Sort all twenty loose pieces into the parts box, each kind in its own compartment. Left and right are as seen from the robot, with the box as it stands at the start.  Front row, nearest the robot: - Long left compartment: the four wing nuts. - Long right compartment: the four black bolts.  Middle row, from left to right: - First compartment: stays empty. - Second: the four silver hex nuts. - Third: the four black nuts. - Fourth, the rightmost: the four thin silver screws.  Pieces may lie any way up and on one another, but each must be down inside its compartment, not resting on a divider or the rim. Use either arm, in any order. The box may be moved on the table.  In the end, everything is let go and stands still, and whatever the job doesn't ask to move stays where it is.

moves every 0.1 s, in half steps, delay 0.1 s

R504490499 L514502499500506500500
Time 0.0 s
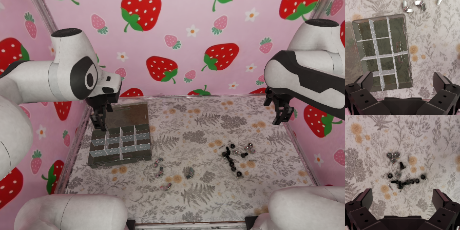C550 R584640364500600500503500400085e586556245 L435640361501600499501499400085e434556242

R509480498 L527504500500512500500
R519454496 L564510499500526500500
R528434494 L590516500502536499500
R537414493 L618522502500544500500
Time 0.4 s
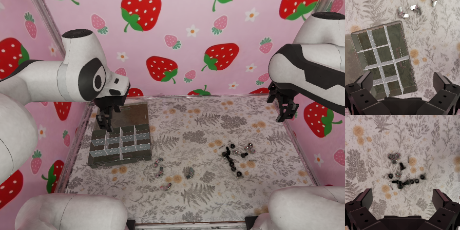C550 R587634364500600500503500400085e586556244 L444641360501600499486499401085e432556243

R541408492 L627524503500550500500
R542408493 L631522505500552500500
R540408493 L630520503502552499500
R540408493 L628520502500552500500
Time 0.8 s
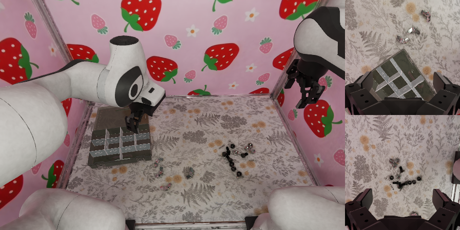C550 R595615363500600501503501400085e586557243 L471646360500600500450500414085e430553251

R541408495 L630522503500552500500
R538418497 L631522505499552498500
R532428496 L628522505499552498500
R520452497 L628522502498552501500
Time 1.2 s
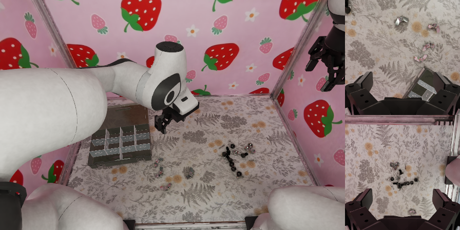C550 R602597361500600501503501400085e587556245 L498650360500600500419500441085e434549266

R514470499 L631520505501552502500
R507492500 L618518504500546500500
R504498502 L601516505500540500500
L564510505498528501500
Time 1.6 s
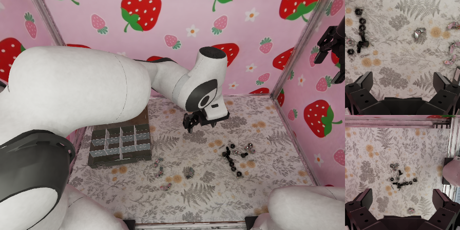C550 R605591361500600500503500400085e587555247 L524655360500600501403500474085e443549281

L542506503498516501500
L512502503498506501500
hold
hold
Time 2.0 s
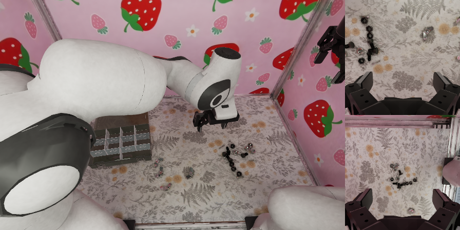C550 R605591361500600500503500400085e587555247 L532656360500600500401500485085e447550287

hold
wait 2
L495502494500506500460
L489502488500512500460
L473508470502526499460
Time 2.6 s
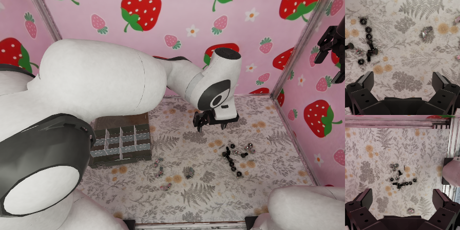C550 R605591361500600500503500400085e587555247 L531656360499600500401499488078e447550286

L461512457502538499460
L447572442500546497468
L443624440499552498478
L448684447499548498487
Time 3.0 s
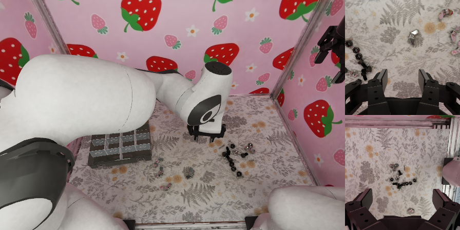C550 R605591361500600500503500400085e587555247 L522665350499600500402499518040e444549281

L458700457500542497500
L477650475500528497500
L485594486500516497500
L496522505503508500500
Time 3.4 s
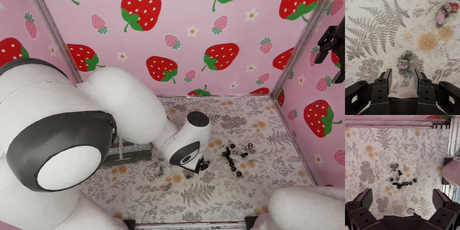C550 R605591361500600500503500400085e587555247 L514700341500600499410500543032e452552294

hold
hold
hold
hold
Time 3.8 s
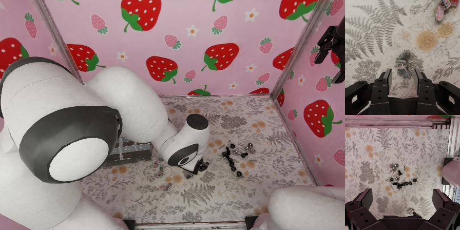C550 R605591361500600500503500400085e587555247 L514702341500600500411499545032e454553297

L499514498500504500500
L499530498500510500500
L500548500500510497500
L500556503500508497500
L501544504
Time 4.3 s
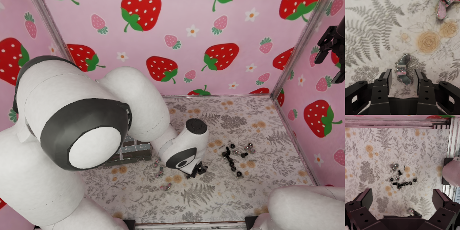C550 R605591361500600500503500400085e587555247 L513708341500600500414500551032e457555302

L504532502
L504516502
L501510502
L501504502500500500468
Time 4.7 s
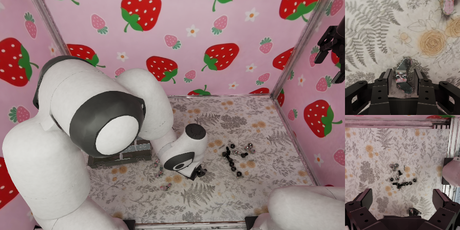C550 R605591361500600500503500400085e587555247 L514714341500600500414500552032e460558307

L501502502500500500468
L500502500500500500471
L500502500500500500480
L500502500500500500481
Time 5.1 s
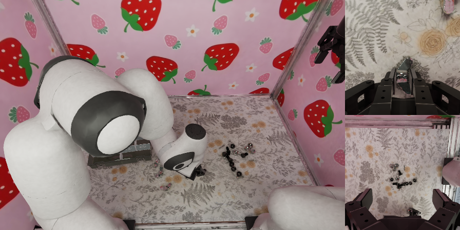C550 R605591361500600500503500400085e587555247 L514714341500600500414500552019e460558307

L500502500500500500481
L500488500500500500481
L500476500
L491442502500496500490
L480418503500494500490
L446412511500486500490
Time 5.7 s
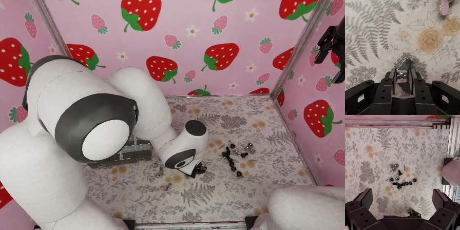C550 R605591361500600500503500400085e587555247 L513708342500600501413500550019e456556302

L419424515500476500490
L385458523500468500490
L371478528500462500490
L363496530499460498490
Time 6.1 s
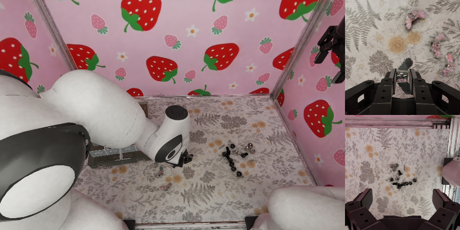C550 R605591361500600500503500400085e587555247 L495695346500600501405500530019e444549284

L365496530499460498490
L366498527500462500490
L366498527501462502490
L363498527501460502490
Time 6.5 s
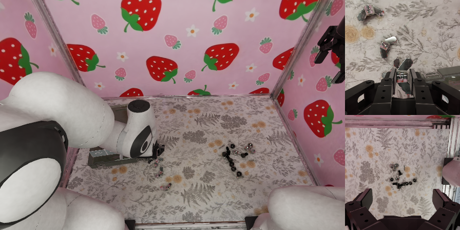C550 R605591361500600500503500400085e587555247 L466695353500600500400500499019e437548279

L363496527500460500490
L364496524500460500490
L365498523500462500490
L387506519500468500490
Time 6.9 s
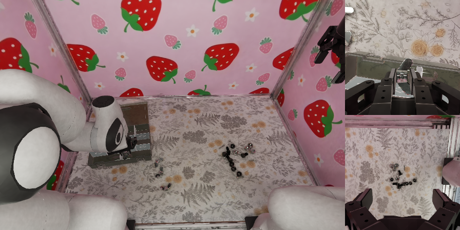C550 R605591361500600500503500400085e587555247 L437694358500600500405500468019e434548279

L410516517500474500490
L450534513501486502490
L472548506501492502490
L494554502
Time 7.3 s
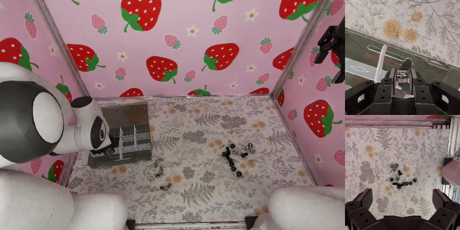C550 R605591361500600500503500400085e587555247 L420699361500600500412500453019e431549288

L497552502
L500534503
L501522502
L501504502500502500514
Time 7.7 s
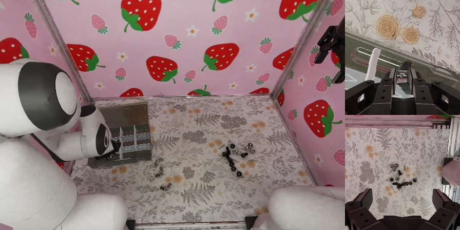C550 R605591361500600500503500400085e587555247 L420709361500600500412500452019e430552301

L501500502500502500505
L501498502500500500505
hold
hold
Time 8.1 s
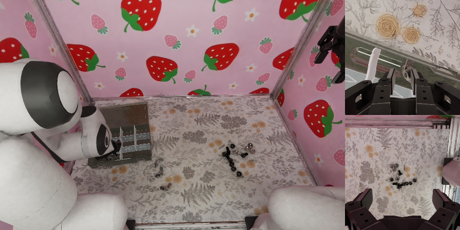C550 R605591361500600500503500400085e587555247 L420709361499600500412500452024e430552302

hold
hold
hold
L500486500
L500474500
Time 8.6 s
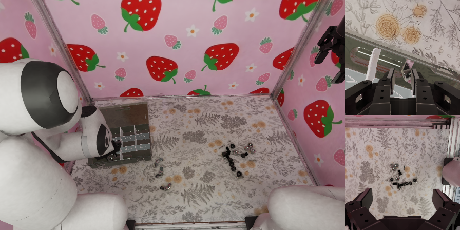C550 R605591361500600500503500400085e587555247 L420709361499600500412500452024e430552301

L504446499500502500500
L505430496
L531440495500516500509
L556462491499528498509
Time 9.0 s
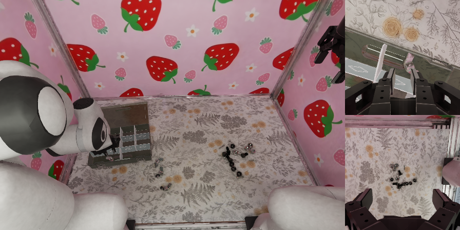C550 R605591361500600500503500400085e587555247 L421698361500600501411500455025e431549288

L595492484497544500507
L613498481498554501500
L623500471500558500500
L622502466499560498500
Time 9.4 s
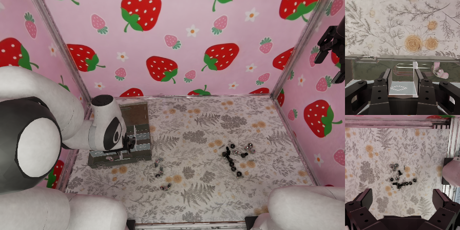C550 R605591361500600500503500400085e587555247 L441695358499600499401499489033e434548280

L619510459499560498500
L618516454499560498500
L605526454499554498500
L592530456499548498500
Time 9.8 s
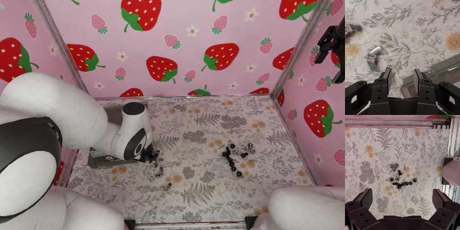C550 R605591361500600500503500400085e587555247 L467697349499600499406499535033e436548280

L560524470499532498500
L538514481500518497500
L510504497502508499500
L502502499
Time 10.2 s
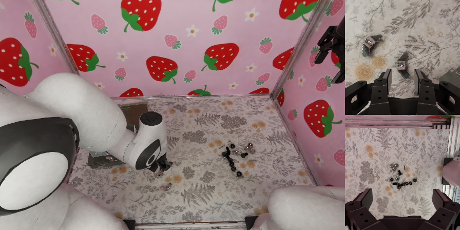C550 R605591361500600500503500400085e587555247 L478701343499600499416500554033e440549284

L500502500
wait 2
L501518502
L500534503
L501552504
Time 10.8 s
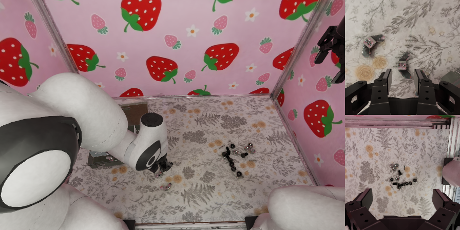C550 R605591361500600500503500400085e587555247 L479703343499600499416500555033e442549287

L502554506
L502544503
L501534502
L500516503
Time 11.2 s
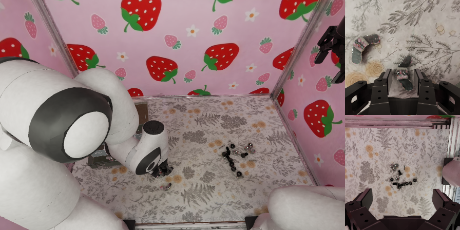C550 R605591361500600500503500400085e587555247 L479713343499600499416500555033e448553300

L500508503
L501502502500500500467
L500502500500498500467
L500502500500498500470
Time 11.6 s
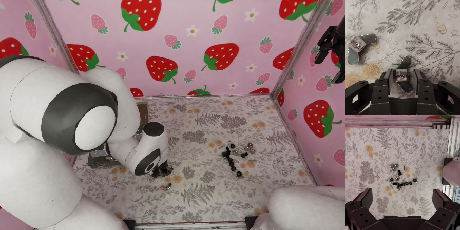C550 R605591361500600500503500400085e587555247 L479715343499600499416500554025e449554303

L500502500500500500479
L500502500500500500481
L500502500500500500481
L500488500500500500481
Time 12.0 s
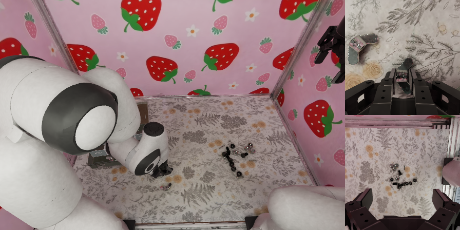C550 R605591361500600500503500400085e587555247 L479715343499600499416500554019e449554303

L500476500
L491442504
L480418507500498500490
L448412521500492500490
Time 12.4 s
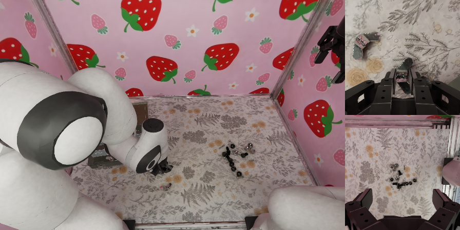C550 R605591361500600500503500400085e587555247 L478707344500600499416500554019e445551295

L425424530500488500490
L391458544498482501490
L377480546500480500490
L371496541501480502490
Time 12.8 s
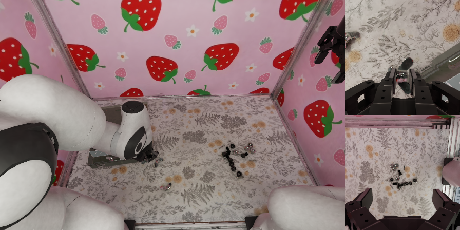C550 R605591361500600500503500400085e587555247 L461694351500600499410500543019e435548277

L375498536501480502490
L376500525500480500490
L374500521500480500490
L371500511500480500490
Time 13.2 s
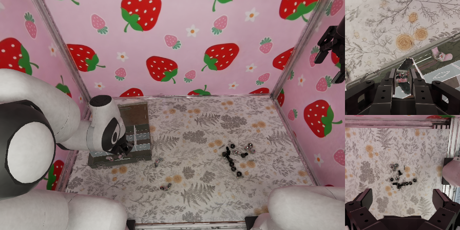C550 R605591361500600500503500400085e587555247 L434694358500600499404500528019e432548279

L372498505500480500490
L392506498502484499490
L412512496500488500490
L453528497500494500490
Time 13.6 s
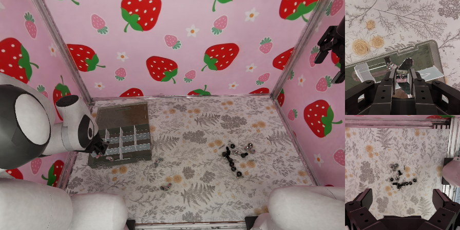C550 R605591361500600500503500400085e587555247 L409695359500600500401500514019e428549282

L474538499500496500490e484506552
L493544500e490508560
L498544501
L502530503
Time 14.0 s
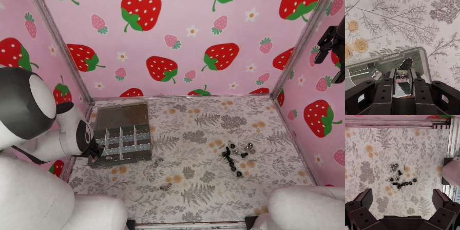C550 R605591361500600500503500400085e587555247 L404703358500600500401500511019e426550292

L501518504
L502502503500502500514
L500500500500500500505
L500500500500500500505
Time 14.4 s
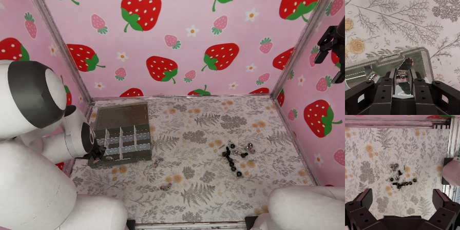C550 R605591361500600500503500400085e587555247 L404706358500600500401500512022e427551298

hold
hold
hold
hold
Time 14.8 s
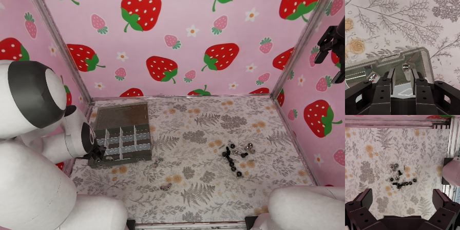C550 R605591361500600500503500400085e587555247 L404706358500600500401500512023e427551298

L500486500
L500474500
L507450500500494500500
L516438498500490500500
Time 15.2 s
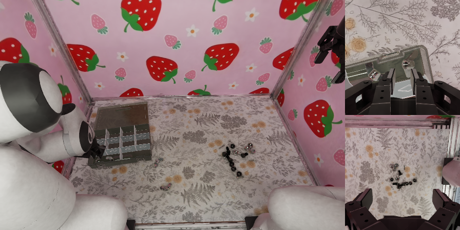C550 R605591361500600500503500400085e587555247 L404703359500600500401500511023e427550294

L544452499498476501509
L566476501497462502509
L593498501498448504507
L604500500498438504500
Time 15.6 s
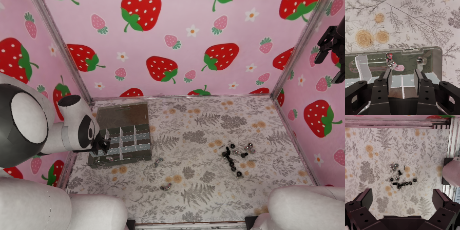C550 R605591361500600500503500400085e587555247 L414695359499600499401499488032e428549281

L609498489499436506500
L607496483499436506500
L604498475499436506500
L605498470499434506500
